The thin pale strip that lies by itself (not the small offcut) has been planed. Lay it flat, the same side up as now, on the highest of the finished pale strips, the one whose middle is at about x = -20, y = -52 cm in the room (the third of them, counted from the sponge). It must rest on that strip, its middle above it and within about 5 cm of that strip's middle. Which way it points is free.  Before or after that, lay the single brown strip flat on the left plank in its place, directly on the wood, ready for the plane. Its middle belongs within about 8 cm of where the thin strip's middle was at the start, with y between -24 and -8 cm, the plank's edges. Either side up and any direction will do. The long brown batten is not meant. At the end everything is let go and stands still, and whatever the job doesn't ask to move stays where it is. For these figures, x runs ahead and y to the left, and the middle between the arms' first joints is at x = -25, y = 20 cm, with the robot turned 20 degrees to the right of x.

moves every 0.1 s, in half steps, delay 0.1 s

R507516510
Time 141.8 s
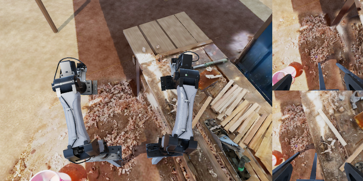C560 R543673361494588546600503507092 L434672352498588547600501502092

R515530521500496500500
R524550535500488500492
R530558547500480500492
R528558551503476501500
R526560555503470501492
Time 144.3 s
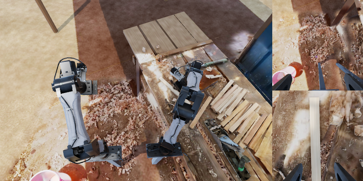C560 R563728391475591533578499563057 L434672352498588547600501502092

R493532493496498508500
R493532493496498508500
R493532493497498509500
R493526493497498509500
R493520493496498508500
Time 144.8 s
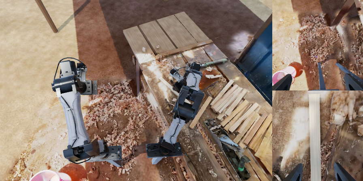C560 R563731391475591533578499563057 L434672352498588547600501502092

R492516491496498508500
R492514491496498508500
R490514490496498508500
R490514490494498509500
R490514490494498509500
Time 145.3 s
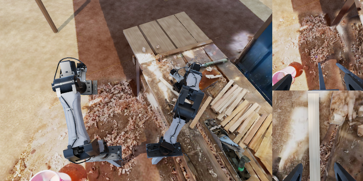C560 R563731391475591533578499563057 L434672352498588547600501502092

R490514490494498509500
R490514490494498509500
R490514490494498509500
R490514490494498509500
R490514490494498509500
R492512491496500508500
R494506492497500507500
R494502492
R494502492
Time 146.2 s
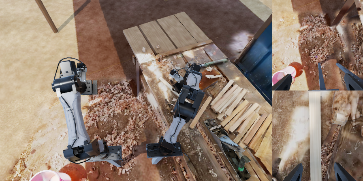C560 R563733391472590532577501563057 L434672352498588547600501502092

R494502492
R494502492
R494502492
R495502493
R495502493
R497500495
R498500494
R498502494
R498500494
R497506495
R497512495
R497518495
R499520498
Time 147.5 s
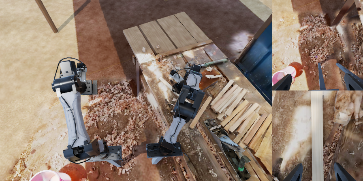C560 R562734390471590531577503563057 L434672352498588547600501502092

R502520503
R505520507
R504520509503498498500
R505520511
R505520511
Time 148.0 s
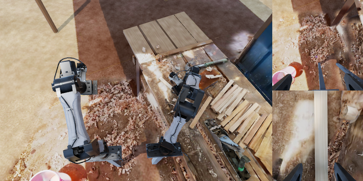C560 R562738389470591529577505564057 L434672352498588547600501502092

R505518511
R504518509
R504518509
R504520509
R505520511
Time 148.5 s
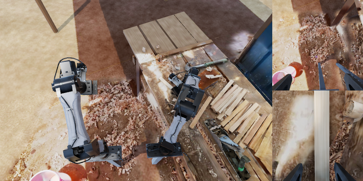C560 R561741389470591529577505564057 L434672352498588547600501502092

R505520511
R505518511
R505518511
R507522510
R500500500500500500500
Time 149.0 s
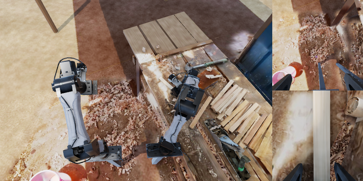C560 R561743389469590530577505564057 L434672352498588547600501502092

R500500500
hold
hold
R501500502500500500460
R501500502500500500460
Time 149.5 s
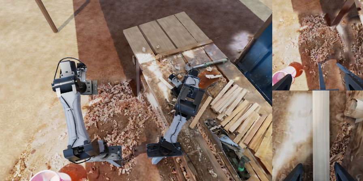C560 R562743390469590531577504564039 L434672352498588547600501502092

R499498498499500498471
R499498496497500499485
R497498495497500499485
R497498495497498499485
R495498496
R497498495
R495498496
R497498495
R495498496
R497498495
R495498496
R495498496
R495498496
R497498495
R497498495
R497498495
R497498495
R498498497
R498498497
R499498496
R499498496
R499498496
R499498496
R499498496
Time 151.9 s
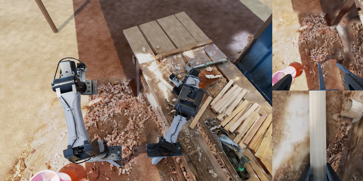C560 R562743390469590531577504564026 L434672352498588547600501502092

R501498497
hold
hold
R504498502
R504474502
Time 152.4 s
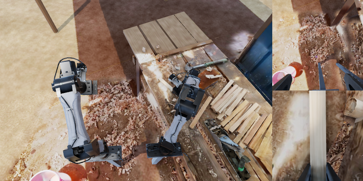C560 R562743389468590530576505564026 L434672352498588547600501502092

R504452502
R508410504503504498490
R513372508507506495490
R538356506509520496490
R559356498511534495490
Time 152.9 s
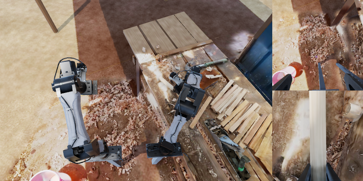C560 R563732389468591527577508564026 L434672352498588547600501502092

R578392486509548496490
R587428479505556497490
R590454482505558497490
R593462490508560494490
R597460497512560492490
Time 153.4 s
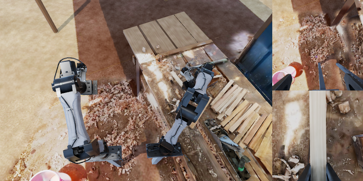C560 R578723384477592532592510538026 L434673352498588547600501502092

R602458501515560490490
R606458503517560486490
R609456508519560485490
R612456508518562483490
R615456509518562483490
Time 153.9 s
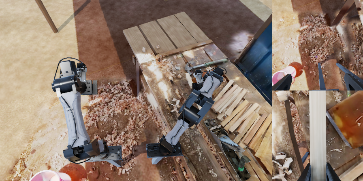C560 R594724379488593535599511505026 L434673352498588547600501502092

R620456510518562480490
R623460510516562482490
R625468509515562483490
R625476509513564484490
R624484505511564485490
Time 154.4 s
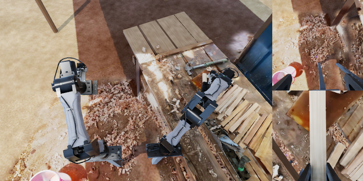C560 R612720376505593537595506471026 L434673352498588547600501502092

R625484502511564485490
R628480502512564482490
R629478501512564482490
R630480499512562482490
R630482496510562483490
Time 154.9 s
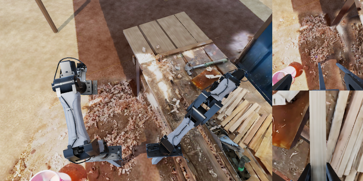C560 R630721373519593532580504440026 L434673352498588547600501502092

R606484495509550484490
R593498495507538485490
R579508492507528488490
R579514495507522488490
R576512494507518488490
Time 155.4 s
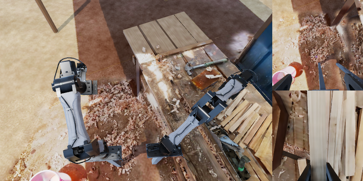C560 R643724370526593527567503426026 L434673352498588547600501502092

R569504499507516485490
R557500505509512484490
R547498509509510484490
R545500513509510484490
R547506512509510484490
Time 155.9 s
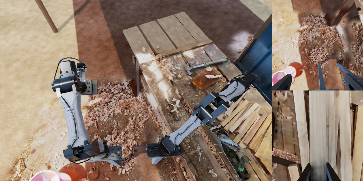C560 R647727368526593526565503424026 L434673352498588547600501502092

R547510512509510484490
R546510510509508484490
R543508510509508484490
R541506506509508484490
R536506507507508485490
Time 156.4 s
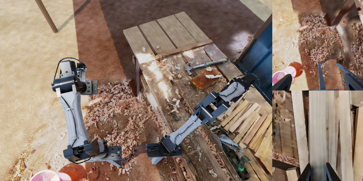C560 R648729369527593526565503424026 L434673352498588547600501502092

R536504507507508485490
R536498507507508485490
R536500507507508485490
R536500507507508485490
R536500507507508485490
R535498505507508485490
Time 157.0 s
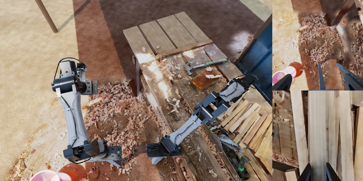C560 R648730369527593527564503424026 L434673352498588547600501502092

R535498505507508485490
R535498505507508485490
R536496507507508485490
R536496507507508485490
R536496507507508485490
R536496507507508485490
R536496507507508485490
R536496507507508485490
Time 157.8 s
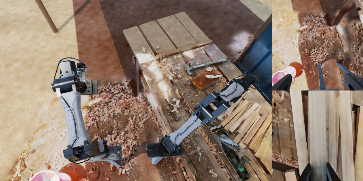C560 R648730369527592526564503423026 L434673352498588547600501502092

R533496506507508488490
R526496506506506491490
R521496505506504491490
R516496509504502492490
R514494510504502492490
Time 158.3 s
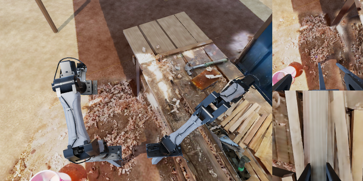C560 R651731369530592527562502422026 L434673352498588547600501502092

R514490510505502494490
R514492510505500494490
R513492508505500494490
R513490508505500494490
R513498508505500494490
R515502507505500494490
R513508505504500495490
R515510504504500495490
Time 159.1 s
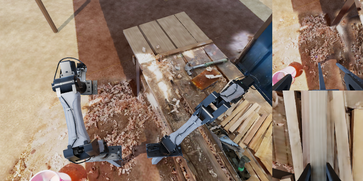C560 R651732368531591526562502421026 L434673352498588547600501502092

R516510506505500494490
R515514507504500495490
R515516507504498495490
R516514509505498494490
R515516507505498494490
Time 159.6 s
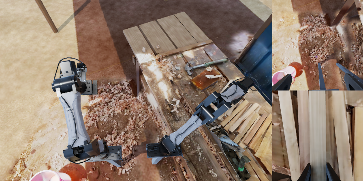C560 R652735368531591526561502421026 L434673352498588547600501502092

R515512507505498494490
R514512510505498494490
R511516509504498495490
R508520509
R507524507
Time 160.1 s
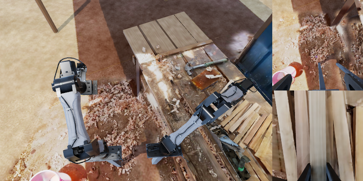C560 R653736368533590527561502421026 L434673352498588547600501502092

R505524507
R503528505
R502532503
R500500500500500500490
hold
R500498500
hold
R500500500500500500521
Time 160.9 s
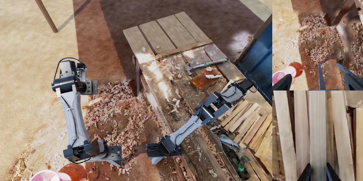C560 R653737368534590528561502421026 L434673352498588547600501502092

R500500500500500500521
R500500500500500500516
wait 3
R500478500
R500456500
R488416496
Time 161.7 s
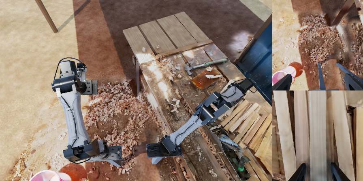C560 R652737367532591527561502421045 L434673352498588547600501502092

R481378496502496496500
R452386489502492496506
R428392484504488495506
R414404481507484493500
R405432482505482494500
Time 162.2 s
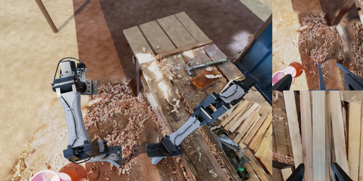C560 R645726362530592526562502421050 L434673352498588547600501502092

R404454491505478494500
R407462498507476493500
R442458511509480489500
R446454513513482487505
R443458512515480487505
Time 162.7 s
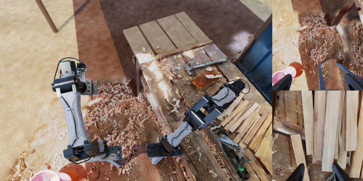C560 R628726357525594524567501426053 L434673352498588547600501502092

R420466504512478489500
R444460514514480488500
R456472518515482487500
R466488518517484489500
R461500514513484491500
